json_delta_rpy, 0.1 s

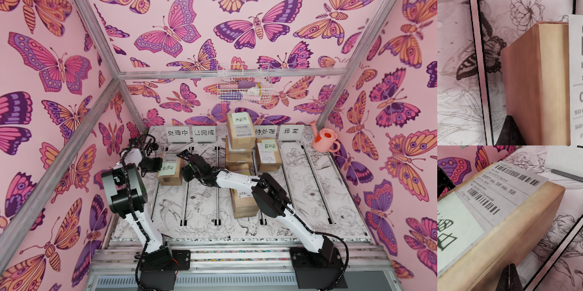R 395 264 72, 49 69 -53, 70 -67 -23, 0. L 407 386 59, 28 -29 -91, -8 -96 27, 0. Camera -98 80 887, 62 0 -78, -1 -100 -1

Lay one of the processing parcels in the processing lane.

{"right": {"position": {"x": -0.3, "y": -0.1, "z": -3.1}, "rotation": {"roll": -0.1, "pitch": 0.2, "yaw": 0.0}}, "left": {"position": {"x": 0.2, "y": 0.1, "z": -1.9}, "rotation": {"roll": 0.0, "pitch": 0.2, "yaw": 0.0}}}
